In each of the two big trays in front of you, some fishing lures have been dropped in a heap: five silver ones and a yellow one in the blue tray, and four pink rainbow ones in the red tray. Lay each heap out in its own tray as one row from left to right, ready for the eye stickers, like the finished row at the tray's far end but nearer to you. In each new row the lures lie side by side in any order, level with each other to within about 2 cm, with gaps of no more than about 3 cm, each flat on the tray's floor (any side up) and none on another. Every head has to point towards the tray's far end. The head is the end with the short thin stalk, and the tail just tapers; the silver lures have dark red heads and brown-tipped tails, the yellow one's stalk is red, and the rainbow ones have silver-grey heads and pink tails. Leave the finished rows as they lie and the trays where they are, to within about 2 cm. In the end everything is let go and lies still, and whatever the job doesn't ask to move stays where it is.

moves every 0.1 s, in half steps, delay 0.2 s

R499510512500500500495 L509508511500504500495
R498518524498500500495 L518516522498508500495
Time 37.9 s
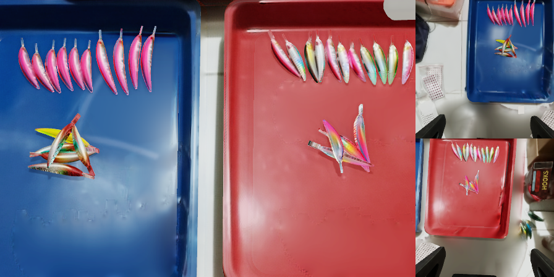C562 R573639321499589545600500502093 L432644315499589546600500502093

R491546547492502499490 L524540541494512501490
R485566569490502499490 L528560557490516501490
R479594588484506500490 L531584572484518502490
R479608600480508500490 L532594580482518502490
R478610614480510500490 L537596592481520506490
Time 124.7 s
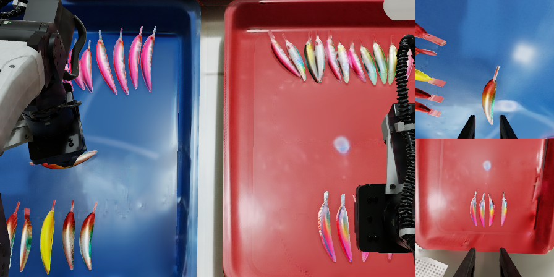C562 R555674320499592540600501500026 L456708348497600499474501597030

L509522507
L510522505
L503516506504504500500
L495510510504502500500
L497504512
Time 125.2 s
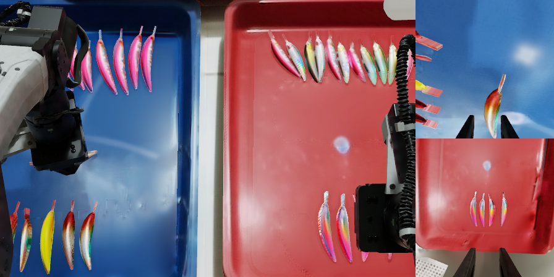C562 R555674320499592540600501500026 L456712347497600497474503597030

L499502512
L501500510
L501498510
L501498510
L501498510
L501498510
L501498510
L501498508
L501498508
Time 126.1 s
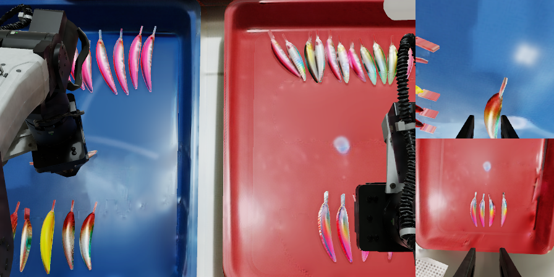C562 R555673320499592540600501500026 L456713348497600497474502597030

L501498506
L502498504
L502498504
L502498504
hold
L502498504
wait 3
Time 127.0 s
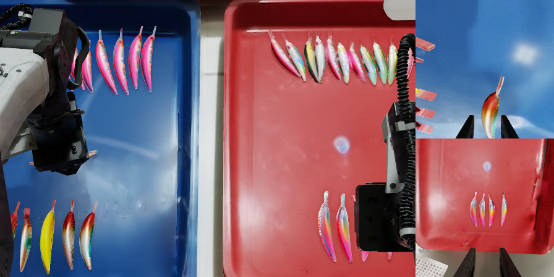C562 R555673320499592540600501500026 L456713348497600498475501597030

hold
hold
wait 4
L498498502502498500495
L498498502502498500495
L500498502500500500490
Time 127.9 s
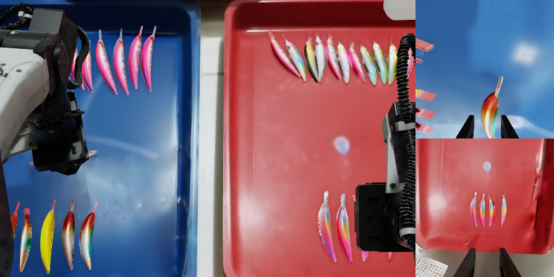C562 R555673320499592540600501500026 L456713349497600498475501597028

L500498500500500500490
L500498500500500500490
L500500498500500502491
L500500498500500502493
L498500498500500500494
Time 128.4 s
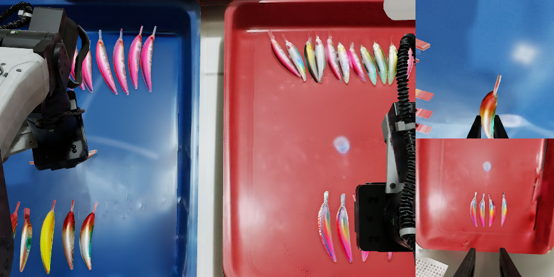C562 R555673320499592540600501500026 L456713349497600499475500597013

L496500498500498500495
L498500498500498500495
L500500496498500500505
hold
hold
hold
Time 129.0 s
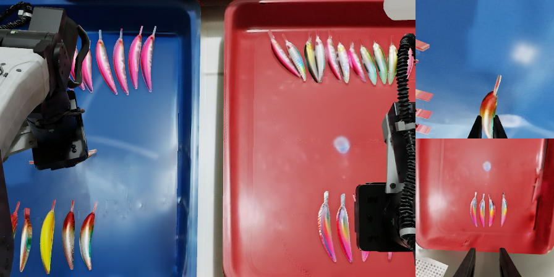C562 R555673320499592540600501500026 L456713349497600499475500597012

hold
hold
hold
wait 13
L502458502506500501500
L501416506512500499500
